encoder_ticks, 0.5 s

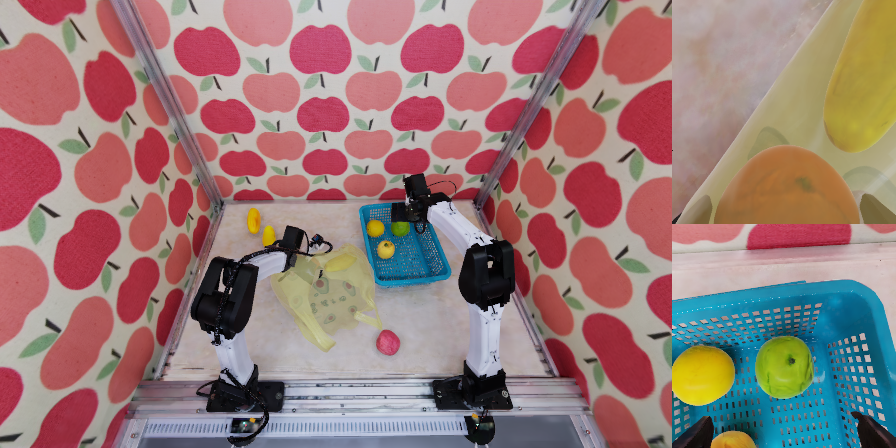R joints 14 123 108 -42 9 14, 539 -200 148, 56 -3 -83, -5 -100 0, 88. L joints -16 106 61 -17 12 21, 394 152 39, 37 -32 -87, -66 -75 0, 94. Camera -115 58 891, 64 0 -77, -1 -100 -1
2206,3446,3280,1570,2154,2208,88,1862,3258,2744,1854,2181,2290,94

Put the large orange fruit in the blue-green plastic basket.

2205,3449,3279,1570,2153,2208,89,1862,3259,2743,1854,2180,2290,51
